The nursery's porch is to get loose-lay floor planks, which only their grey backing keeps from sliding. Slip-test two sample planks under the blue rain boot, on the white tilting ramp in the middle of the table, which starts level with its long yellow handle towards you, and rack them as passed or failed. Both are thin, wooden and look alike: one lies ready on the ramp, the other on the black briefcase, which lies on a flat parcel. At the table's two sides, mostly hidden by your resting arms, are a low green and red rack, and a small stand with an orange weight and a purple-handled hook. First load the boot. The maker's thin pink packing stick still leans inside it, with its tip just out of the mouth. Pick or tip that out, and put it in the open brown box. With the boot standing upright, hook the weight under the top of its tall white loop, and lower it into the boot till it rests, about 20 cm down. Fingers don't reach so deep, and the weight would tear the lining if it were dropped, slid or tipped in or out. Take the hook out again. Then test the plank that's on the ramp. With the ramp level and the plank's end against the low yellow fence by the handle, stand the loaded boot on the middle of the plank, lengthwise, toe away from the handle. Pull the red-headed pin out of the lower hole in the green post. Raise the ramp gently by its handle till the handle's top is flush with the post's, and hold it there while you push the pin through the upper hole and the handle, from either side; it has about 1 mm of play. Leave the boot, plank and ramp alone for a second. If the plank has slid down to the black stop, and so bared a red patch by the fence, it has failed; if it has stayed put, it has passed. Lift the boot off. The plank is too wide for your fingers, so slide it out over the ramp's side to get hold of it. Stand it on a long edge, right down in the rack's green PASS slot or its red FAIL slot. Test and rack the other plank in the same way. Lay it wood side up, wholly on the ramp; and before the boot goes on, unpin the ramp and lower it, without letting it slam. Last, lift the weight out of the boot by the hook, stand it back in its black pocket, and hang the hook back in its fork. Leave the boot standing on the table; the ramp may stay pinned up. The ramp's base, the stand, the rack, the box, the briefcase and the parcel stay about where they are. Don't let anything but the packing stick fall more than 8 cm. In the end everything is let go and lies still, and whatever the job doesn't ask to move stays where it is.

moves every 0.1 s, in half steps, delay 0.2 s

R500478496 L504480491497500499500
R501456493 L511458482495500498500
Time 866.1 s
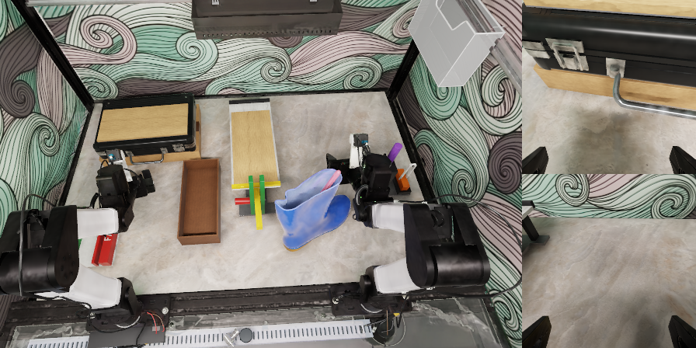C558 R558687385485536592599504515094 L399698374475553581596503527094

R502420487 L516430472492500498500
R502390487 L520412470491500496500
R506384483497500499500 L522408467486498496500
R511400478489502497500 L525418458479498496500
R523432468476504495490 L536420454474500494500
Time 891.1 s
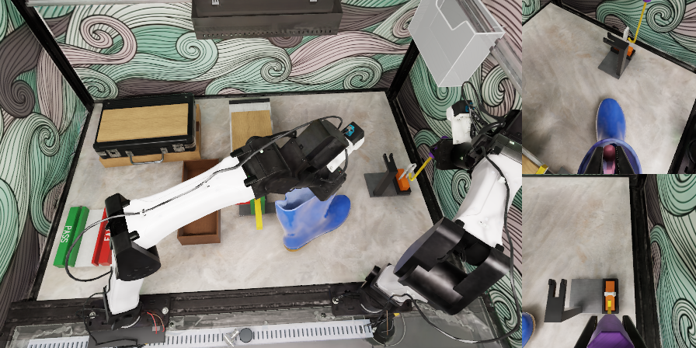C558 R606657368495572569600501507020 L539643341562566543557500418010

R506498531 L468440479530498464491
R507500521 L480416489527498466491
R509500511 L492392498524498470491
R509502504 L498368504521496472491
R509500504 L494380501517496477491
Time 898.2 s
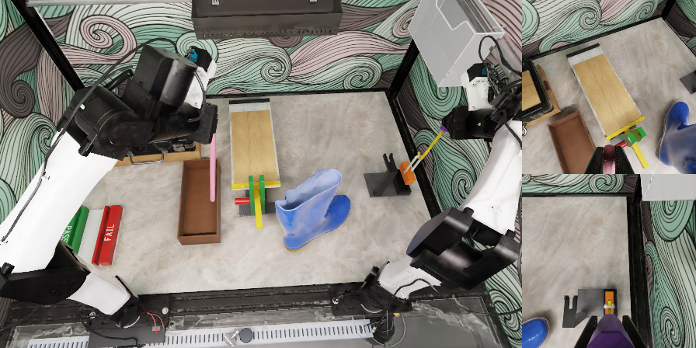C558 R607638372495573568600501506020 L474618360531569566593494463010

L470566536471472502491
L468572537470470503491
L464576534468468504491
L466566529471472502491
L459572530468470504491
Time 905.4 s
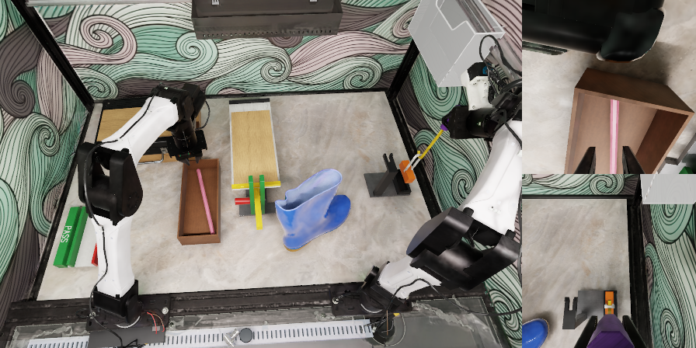C558 R607638373495573568600501506020 L447688379497600503596501528021

L538386453542522506505
L547422448536530503508
L551444455533534502506
L554460458532540500509
L557462459533544497506
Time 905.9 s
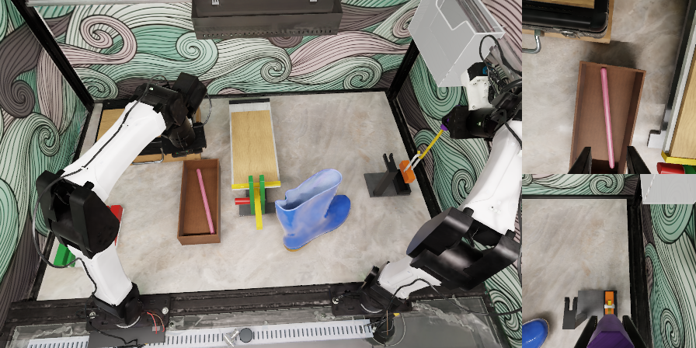C558 R607638373495573568600501506020 L454666370498596529599497516031

L556464457535546496509
L556462457536546495507
L555464455537546493510
L555466455537546493507
L553470452539546492510
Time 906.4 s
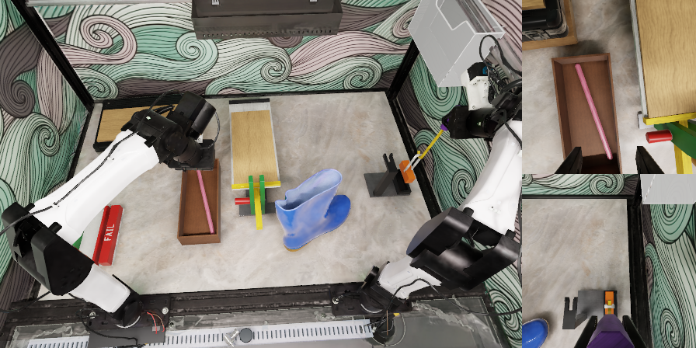C558 R607638373495573568600501506020 L462661361509590542599494492044

L551470453539546492507
L549472449541546491510
L548472450541544488507
L550476451543542487510
L554476453542542485506
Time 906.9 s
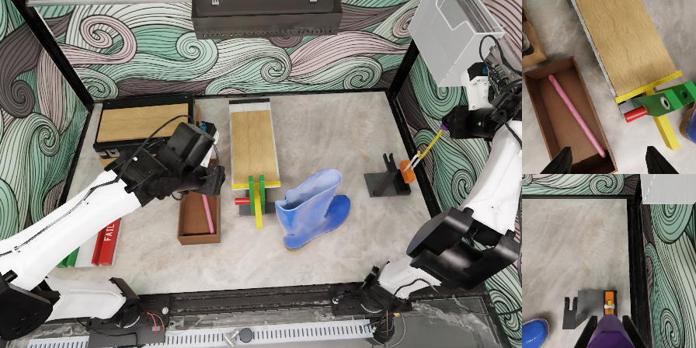C558 R607638373495573568600501506020 L471658347528579554592494461061

L562476456544540484510
L567476455545540482507
L574478456545538479510
L578476456548534475506
L587472458548530471510
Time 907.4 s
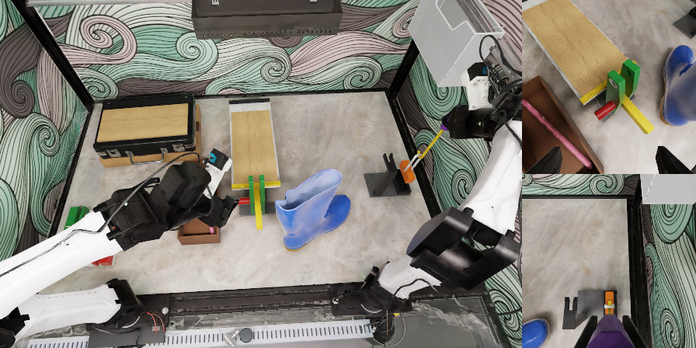C558 R607638373495573568600501506020 L480658335548565559579498438075

L592470459546528467507
L572464477538518469500
L565460477532514468506
L558462476529512470506
L556472468525512472500
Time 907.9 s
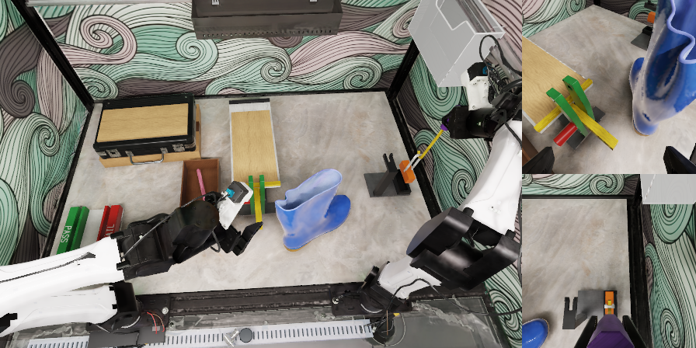C558 R607638373495573568600501506020 L493659327564548560568503427086

L549478472523510476500
L534476483518506478500
L526474485514506480500
L521476481512506481500
L521484477512506484500
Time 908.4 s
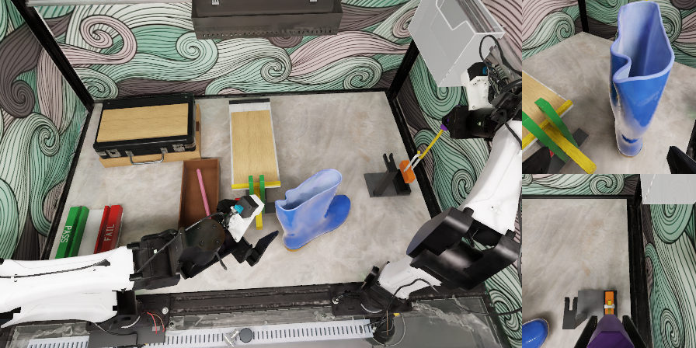C558 R607638373495573568600501506020 L501657322572534561564503423090

L518490476511508487500
L516490479511506487500
L516488479511506487500
L517488477511506487500
L513490483507506489500
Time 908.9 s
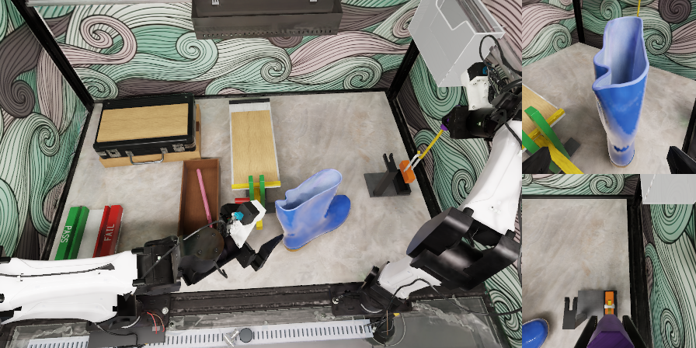C558 R607638373495573568600501506020 L503656319575528560562502422090

L507490489507504492500
L505490493508504493500
L504492491506504494500
L504494491506504494500
L504496491505504497500
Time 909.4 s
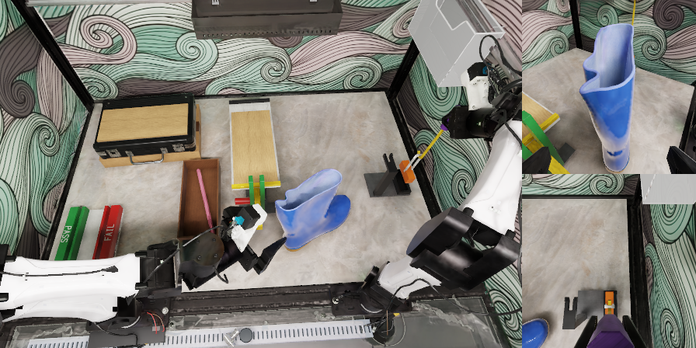C558 R607638373495573568600501506020 L505656318576524560562501421090

L503496494505504497500
L504494495
L501496497
L501498497
hold
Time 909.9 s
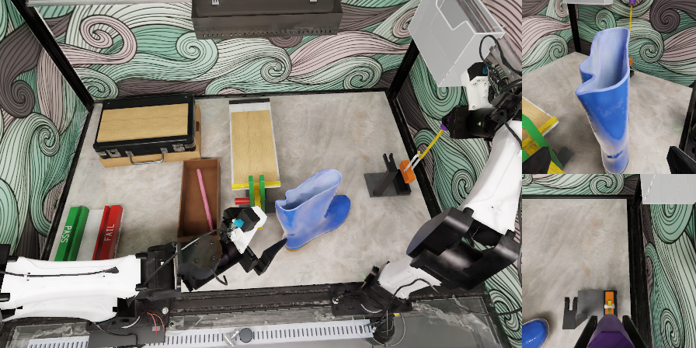C558 R607638373495573568600501506020 L505655317577522560561502421090

hold
L513510507
L526520517
L542526529
L548524537
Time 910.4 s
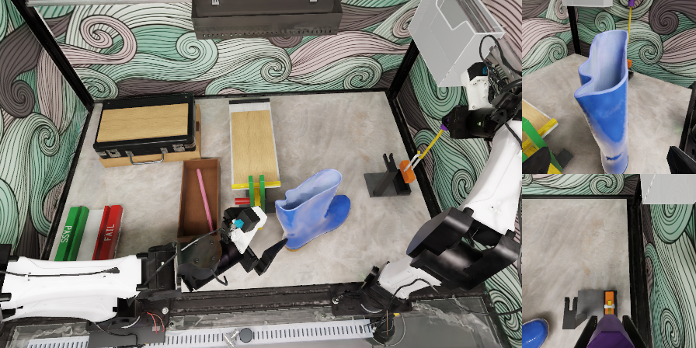C558 R607638373495573568600501506020 L507656317577522560560503420090

L553502541
L559478543500502488500
L560460542501502486500
L559462543502502487500
L555468540501502490500
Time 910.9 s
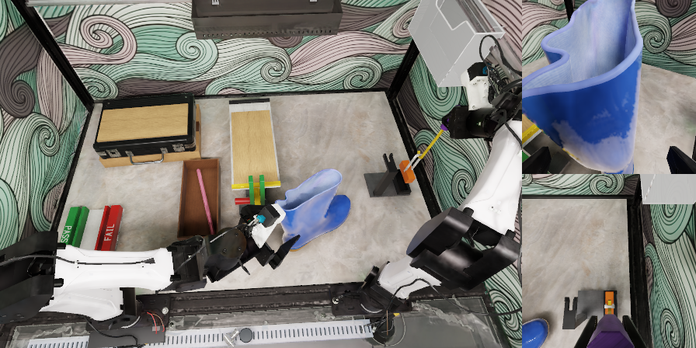C558 R607638373495573568600501506020 L515664324576525560561504421090

L551476538501502493500
L536480528502502495500
L523480517
L513482511
L510482510
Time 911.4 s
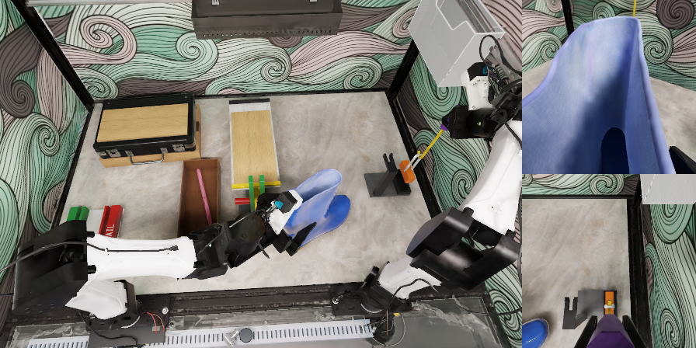C558 R607638373495573568600501506020 L523662329577524559561503420090

L509482511500502496460
L509482511500500496460
L507486508500500496460
L507494501499502498460
L504496500499502498460
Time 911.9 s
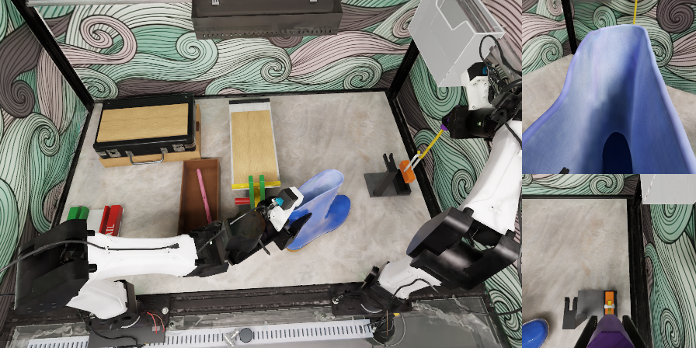C558 R607638373495573568600501506020 L523661330577522560561502421050

L504496500499502498460
L504496500499502498460
L503478498501502497490
L503460498
L501438497503502494490
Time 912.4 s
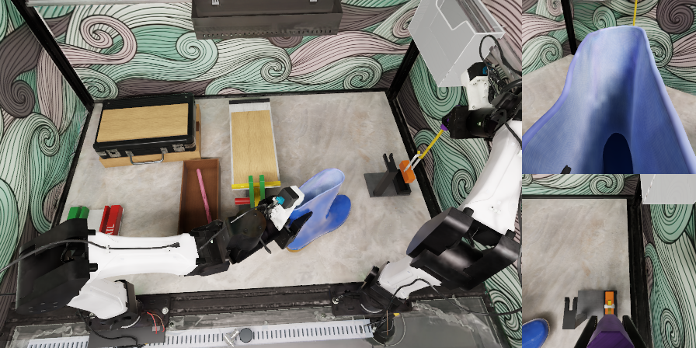C558 R607638373495573568600501506020 L524660331577522559561502420050

L498418497506500490490
L495402496508500486490
L494388497509500483490
L492394498510498481490
L493398499510498476490
